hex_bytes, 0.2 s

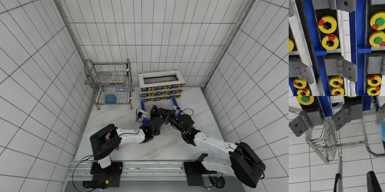R 107 643 416, -69 2 72, -11 98 -14, 4. L 70 654 446, 4 5 100, 8 -100 5, 26. Camera 887, 0 77 64, 100 0 0

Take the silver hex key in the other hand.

81C7F47F37E98317AFFFF84080C74F7897A29D9B38
